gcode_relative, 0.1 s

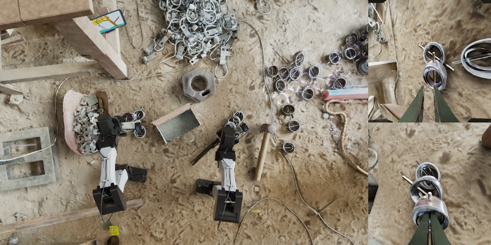R 314 -246 28, 60 -16 -78, -59 -76 -29, 5. L 270 278 61, 55 -13 -82, -82 -25 -51, 19. Camera 215 -27 1444, 6 1 -100, 17 -99 0

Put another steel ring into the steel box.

T1 G91 G1 X1.7 Y3.2 Z13.8 A0.3 B-1.2 C0.2 S0.0
T2 G91 G1 X0.0 Y0.0 Z0.0 A0.0 B0.0 C0.0 S18.0
